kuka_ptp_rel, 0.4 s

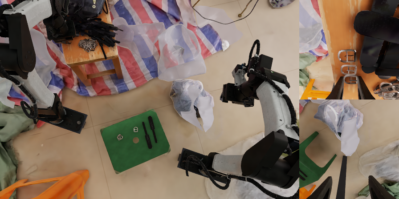R joints 0 94 65 -62 0 -10, 278 -309 462, -1 0 -100, 18 -98 0, 58. L joints 16 105 65 -50 0 -16, 302 396 406, -1 0 -100, 53 -85 -1, 22. Camera -4 4 1239, 22 -2 -98, 32 -94 9

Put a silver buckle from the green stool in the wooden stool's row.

R: GRIP(58.5)
L: PTP_REL {A1 0.06, A2 0.31, A3 0.33, A4 -0.02, A5 0.00, A6 0.08}
L: GRIP(0.0)
